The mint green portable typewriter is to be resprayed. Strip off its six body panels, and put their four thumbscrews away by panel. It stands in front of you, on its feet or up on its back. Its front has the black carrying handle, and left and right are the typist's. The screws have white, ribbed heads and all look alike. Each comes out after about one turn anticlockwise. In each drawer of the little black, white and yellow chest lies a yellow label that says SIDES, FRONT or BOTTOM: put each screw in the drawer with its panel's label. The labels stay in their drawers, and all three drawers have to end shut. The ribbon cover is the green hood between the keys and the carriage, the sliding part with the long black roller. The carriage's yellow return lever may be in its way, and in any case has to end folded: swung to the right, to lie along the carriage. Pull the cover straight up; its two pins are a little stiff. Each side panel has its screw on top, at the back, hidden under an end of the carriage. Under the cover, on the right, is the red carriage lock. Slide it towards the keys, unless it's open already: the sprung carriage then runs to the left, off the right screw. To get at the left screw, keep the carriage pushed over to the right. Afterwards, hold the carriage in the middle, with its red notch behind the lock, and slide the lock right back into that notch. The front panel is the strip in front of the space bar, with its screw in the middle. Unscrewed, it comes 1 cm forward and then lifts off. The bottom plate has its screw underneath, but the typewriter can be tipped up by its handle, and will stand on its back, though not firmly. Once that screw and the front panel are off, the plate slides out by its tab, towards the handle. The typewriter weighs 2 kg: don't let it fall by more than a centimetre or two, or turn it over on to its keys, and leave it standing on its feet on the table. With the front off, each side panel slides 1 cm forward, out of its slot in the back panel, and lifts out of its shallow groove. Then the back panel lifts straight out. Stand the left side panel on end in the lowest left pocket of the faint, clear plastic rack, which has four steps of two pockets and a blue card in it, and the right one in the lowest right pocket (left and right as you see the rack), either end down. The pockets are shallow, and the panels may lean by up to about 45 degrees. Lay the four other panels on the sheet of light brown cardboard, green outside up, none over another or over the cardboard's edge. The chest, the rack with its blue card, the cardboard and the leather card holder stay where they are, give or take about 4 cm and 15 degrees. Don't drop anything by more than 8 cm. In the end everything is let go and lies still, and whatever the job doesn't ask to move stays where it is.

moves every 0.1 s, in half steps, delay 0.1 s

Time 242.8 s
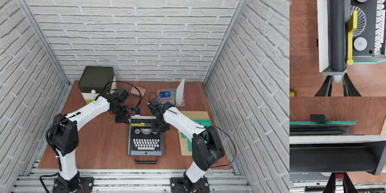C552 R523708344501600507600499498012 L476703357537593499499499400022

R497500507506500501504 L486504497
R497500507 L486504497
R497500507506500501490 L486504497
R497500507 L486504497
R497500507506500501504 L484504499
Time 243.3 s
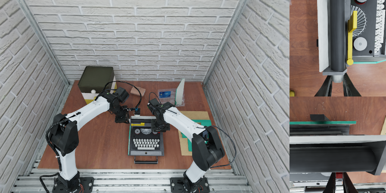C552 R523708344501600507600499498012 L476703357537593499499499400022

R497500507 L484504499
R497500507506500501490 L486504497
R497500507 L486504497
R497500507506500501504 L486504497
R497500507 L486504497
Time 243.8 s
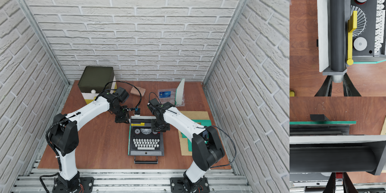C552 R523708344501600507600499498012 L476703357537593499499499400022

R497500507506500501490 L486504497
R497500507 L486504497
R497500507506500501504 L486504497
R497500507 L486504497
R498500501506500501490 L486504497
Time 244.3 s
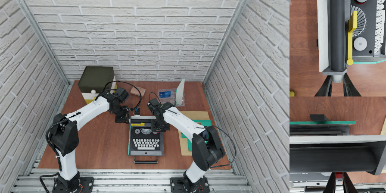C552 R523708344501600507600499498012 L476703357537593499499499400022

R497500495 L489504498
R497502495506500501504 L489504498
R498502497 L489504498
R498502497506502501490 L489504498
R498500497 L489504498
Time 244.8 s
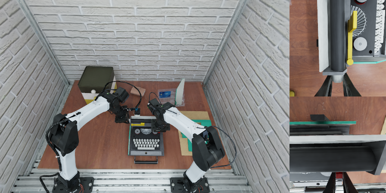C552 R523708344501600507600499498012 L476703357537593499499499400022

R498500497506500501504 L489504498
L489504498
L489504498
R498502497504500499490 L489504498
R498500497 L489504498
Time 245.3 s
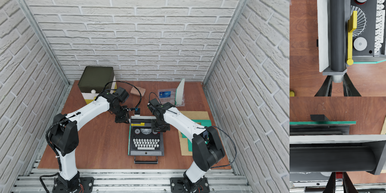C552 R523708344501600507600499498012 L476703357537593499499499400022

R498500497503502501504 L489504498
L489504498
R498500497504502499490 L489504498
R498500497 L489504498
R501502497503502501504 L489504498
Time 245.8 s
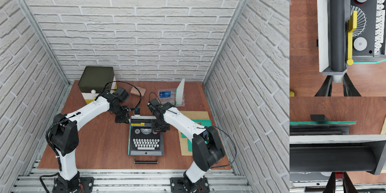C552 R523708344501600507600499498012 L476703357537593499499499400022

L489504498
L489504498
R501500497503502501490 L489504498
L487504499
R501500497503502501504 L486504500
